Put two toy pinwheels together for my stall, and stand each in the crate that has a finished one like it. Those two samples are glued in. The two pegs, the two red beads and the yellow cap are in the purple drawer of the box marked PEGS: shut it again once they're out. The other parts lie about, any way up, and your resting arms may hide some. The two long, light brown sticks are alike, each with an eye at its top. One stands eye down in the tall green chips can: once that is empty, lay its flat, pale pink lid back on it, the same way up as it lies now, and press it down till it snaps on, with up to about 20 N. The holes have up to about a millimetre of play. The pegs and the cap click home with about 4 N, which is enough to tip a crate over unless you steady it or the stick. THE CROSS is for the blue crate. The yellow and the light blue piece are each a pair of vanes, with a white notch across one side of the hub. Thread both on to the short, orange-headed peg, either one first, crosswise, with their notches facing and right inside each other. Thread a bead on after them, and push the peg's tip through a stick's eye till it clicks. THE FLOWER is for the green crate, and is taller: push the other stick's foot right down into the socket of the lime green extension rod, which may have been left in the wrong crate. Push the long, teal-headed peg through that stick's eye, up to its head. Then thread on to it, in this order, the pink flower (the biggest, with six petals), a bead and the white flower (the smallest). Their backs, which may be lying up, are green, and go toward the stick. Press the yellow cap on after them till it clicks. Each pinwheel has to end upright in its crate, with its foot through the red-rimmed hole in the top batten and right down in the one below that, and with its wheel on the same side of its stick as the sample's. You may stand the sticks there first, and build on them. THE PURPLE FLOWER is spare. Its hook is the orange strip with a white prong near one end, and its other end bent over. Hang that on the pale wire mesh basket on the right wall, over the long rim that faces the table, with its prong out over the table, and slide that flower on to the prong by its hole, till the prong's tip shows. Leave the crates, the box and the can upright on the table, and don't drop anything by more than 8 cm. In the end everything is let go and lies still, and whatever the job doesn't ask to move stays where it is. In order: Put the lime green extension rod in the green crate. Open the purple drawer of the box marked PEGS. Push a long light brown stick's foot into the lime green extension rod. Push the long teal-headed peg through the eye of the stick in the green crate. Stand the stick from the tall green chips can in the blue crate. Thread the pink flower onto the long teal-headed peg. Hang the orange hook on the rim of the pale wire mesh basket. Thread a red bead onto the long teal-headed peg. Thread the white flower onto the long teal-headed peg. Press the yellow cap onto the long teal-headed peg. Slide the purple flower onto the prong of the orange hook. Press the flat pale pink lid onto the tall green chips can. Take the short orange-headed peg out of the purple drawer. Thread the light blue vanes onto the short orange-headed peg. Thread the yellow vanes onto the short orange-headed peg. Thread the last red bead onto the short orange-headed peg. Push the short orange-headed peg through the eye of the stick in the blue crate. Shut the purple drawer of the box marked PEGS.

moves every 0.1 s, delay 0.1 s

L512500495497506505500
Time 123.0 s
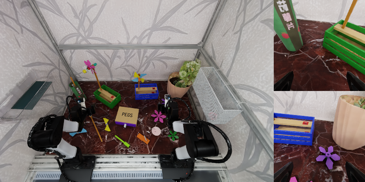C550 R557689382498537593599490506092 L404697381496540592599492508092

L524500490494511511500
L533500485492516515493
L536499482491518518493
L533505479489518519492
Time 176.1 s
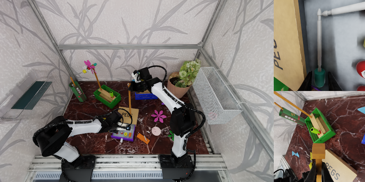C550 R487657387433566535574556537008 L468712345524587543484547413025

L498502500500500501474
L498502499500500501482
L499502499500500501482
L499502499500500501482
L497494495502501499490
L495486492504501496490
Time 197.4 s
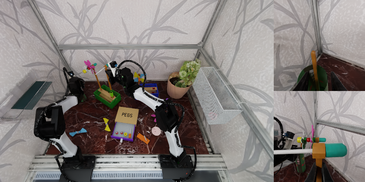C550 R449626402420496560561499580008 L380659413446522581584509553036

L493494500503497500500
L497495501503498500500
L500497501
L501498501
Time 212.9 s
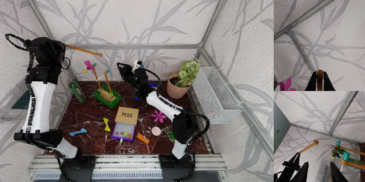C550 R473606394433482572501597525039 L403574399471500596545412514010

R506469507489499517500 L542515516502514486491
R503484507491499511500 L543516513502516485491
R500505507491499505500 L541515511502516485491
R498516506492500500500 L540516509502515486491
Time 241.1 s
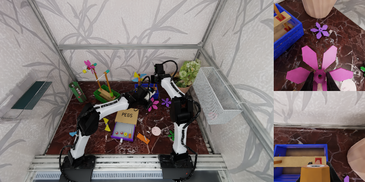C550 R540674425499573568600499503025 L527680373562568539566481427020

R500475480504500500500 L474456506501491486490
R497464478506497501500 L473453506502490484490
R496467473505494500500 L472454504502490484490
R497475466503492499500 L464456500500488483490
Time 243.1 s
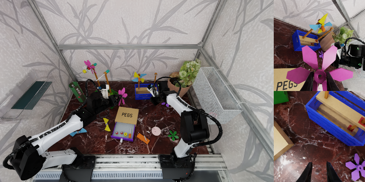C550 R530687381463582543575498567026 L472648365560527575564427475020

R489499466503476502500 L460480493504484479490
R489502458502473502506 L454481494503481478490
R488503455502472502506 L454478496503479478490
R491498465502479502500 L467479499504484483490
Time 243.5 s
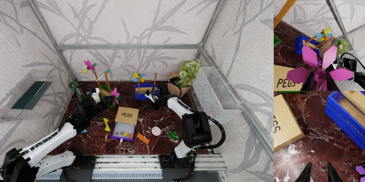C550 R527691372454582534558499581031 L462644363551517584553417485020

R492499463501478502500 L468481501503483483490
R491501459500477502500 L465485502502482483490
R493500463499481502500 L469488501502485486490
R493501458498479502500 L465485501503483484490
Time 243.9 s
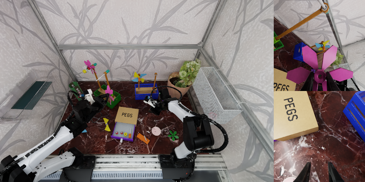C550 R526694362448582525542499591031 L454641364540511591543410492020

R493501455498477502500 L463484501504482482490
R494500461498481502500 L469487500504486485490
R494500456496479501500 L465486501504485483490
R493500452495476501500 L462485503505484481490
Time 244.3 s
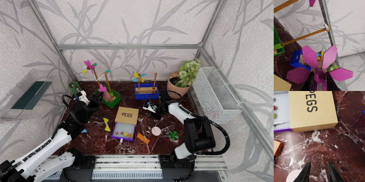C550 R525696354445582515526500597031 L447638365529506596531405497020

R494501444493473501505 L456484507506482478490
R496501439492472500505 L454483510507482476490
R497500438491472501500 L462482519508484476490
R497499440491474501500 L473483525508487478490
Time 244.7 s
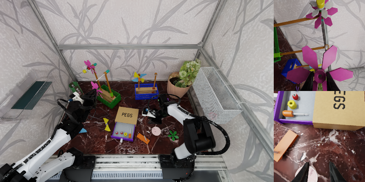C550 R523699342445584498501503600036 L435634369511499599512401498020

R498497449492479502500 L483484523508491482490
R498498455493484502500 L489480512508495488490
R497498462494487502500 L490474500510496491490
R496498466494490502500 L491472495510497494490
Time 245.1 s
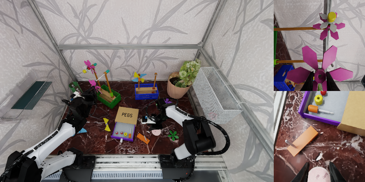C550 R522701331447584485483507598036 L433636377505499600501400499020

R496498471494492503500 L492477495508498496490
R498497474494494503500 L493481495507498497490
R498496477495495503500 L493482495506499498490
R497495478495495503500 L494483496506499498490
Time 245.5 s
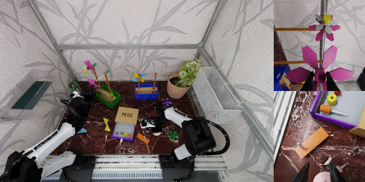C550 R521703326448583480477510597036 L432634376503496600498400496020

R497495479496495502500 L495488497504499499490
R497495480496495503500 L499494499
R497494483496496503500
R498493486497497503500 L500502500
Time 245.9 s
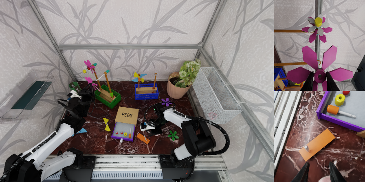C550 R521704323449583476474511596036 L430630375502491600497400491020

R498492488497498502500 L500502500
R499492488497499502500 L500502500
R499492488497499502500 L500502500
R500492489497499502500 L500502500
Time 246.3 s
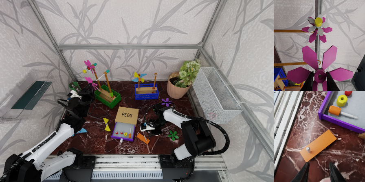C550 R520704323449582477473510596036 L430630375502491600497400491020

R500493490496499502500 L500502500
R501496491496499501500 L500502500
R501498493497500500500 L500502500
R501499496 L500502500
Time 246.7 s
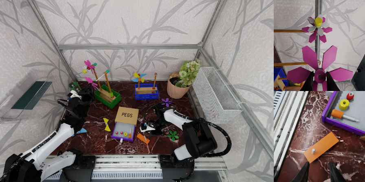C550 R520703321447581474472512595036 L430630375502491600497400491020

L500502500
L500502500
hold
hold
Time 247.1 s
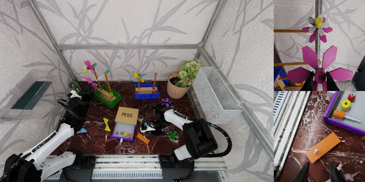C550 R520702320447581474472513595036 L430630375502492600497400492020

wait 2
R496505497497497499500 L502500504499499501490
R493508493495495498500 L503500507498499501490
R492511492493494497500 L504500509497499502490
R493509495495495497500 L504502508497499502490
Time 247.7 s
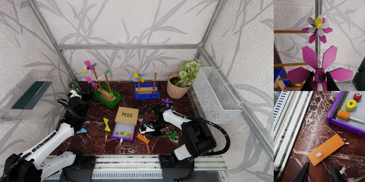C550 R519705317450580468468518593036 L430629376501492600498400492020

R494506499496497498500 L506504508497500502490
R494504502497498499500 L507505509497500501490
R494505503496499499500 L508504509
R494506502496499499500 L507503507
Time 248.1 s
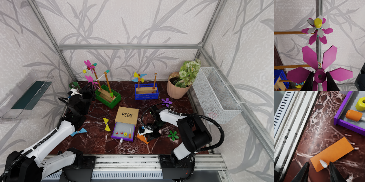C550 R518707315453580462465523591036 L431630379500494600499400494020

R494506501495499499500 L506503504
R494505502496499499500 L505502503
R494502504 L506502502
R495500504 L506502502
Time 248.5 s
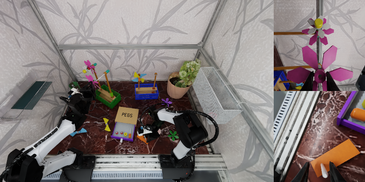C550 R517709314455579458463527589036 L431630379500494600499400494020

R496499504 L506503502
R497500505 L505503502
R497500505 L502502501
R498500505
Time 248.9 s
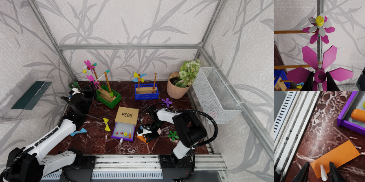C550 R517709314455579458463527589036 L432631380500495600500400495020

R498500504
R499500502
hold
hold
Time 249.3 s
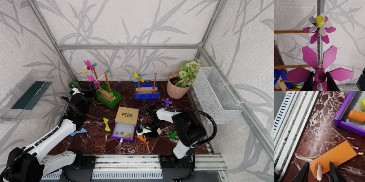C550 R516709315455578458464527589036 L432630380500495600500400495020

hold
R500500500500500500464 L501499501
R500500500500500500464 L502500501500501500490
R500485500500500500486 L503500502
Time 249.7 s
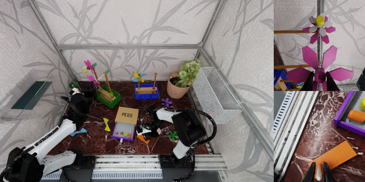C550 R516709315455578458464527589005 L432630380500495600500400495020

R500470500 L504501502
R506461509505504498500 L504501503
R513458515511508497500 L504501503
R515470512510508496496 L502500503
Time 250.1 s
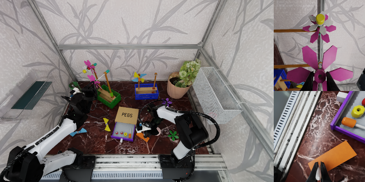C550 R515699319452580463466522591005 L433631381501496600500400496020

R522480516512511493496 L502499503500501500490
R525486521514513491496 L502498504
R529486527518516491496 L505498507
R531485531520518491496 L507498511
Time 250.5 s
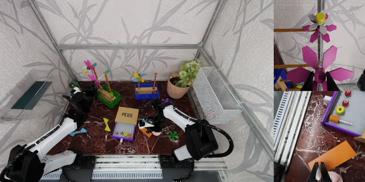C550 R521692324452585479478512597005 L434630382501496600500400496020

R532486532521519491496 L509498513
R532487533521520491496 L510497513501501500490
R533487532522520491496 L506497508
R534487531521521491496 L503499504
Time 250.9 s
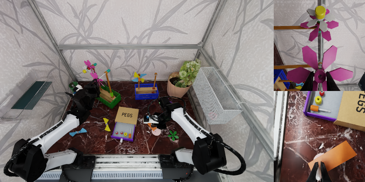C550 R529686332456589504497494600005 L437630386502497600500400497020

R535487530521521491496
R536486531521522492496
R537484531522522492496
R537481531523523492496
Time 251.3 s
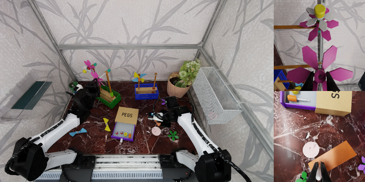C550 R539682338464589527517477596005 L437630386502497600500400497020

R538478532523523492496
R538476532523523492496
R540474533524524492496
R540472532524523491496
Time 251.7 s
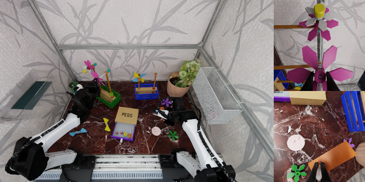C550 R548676344477584548533460586005 L437629386503496600500400496020

R541469532525524491496
R542465533526524491496
R543462533527524491496
R544458532527524491496 L500502500
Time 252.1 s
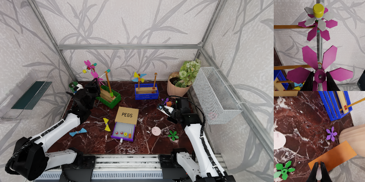C550 R558669351493576565545444570005 L437629386503495600500400495020

R533466526522519493496 L500502500
R533463525523519492496 L500502500
R534458525524520492496 L500502500
R530462522522517493496 L500502500
